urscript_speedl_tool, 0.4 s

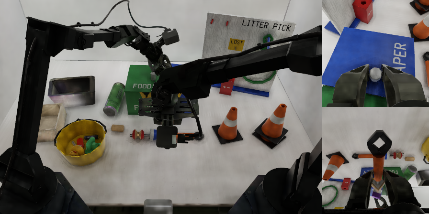R 18 530 481, 1 94 34, -100 -1 4, 20. L 38 547 735, 62 78 8, 14 -1 -99, 19. Camera 697, 0 70 72, 100 0 0

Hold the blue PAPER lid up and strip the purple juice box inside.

speedl(in_tool([0.000, 0.000, 0.000, 0.00, 0.00, 0.00]), a=5) # right
rq_move(255) # right
speedl(in_tool([0.104, 0.008, -0.017, 0.07, -0.52, 0.06]), a=5) # left
rq_move(206) # left
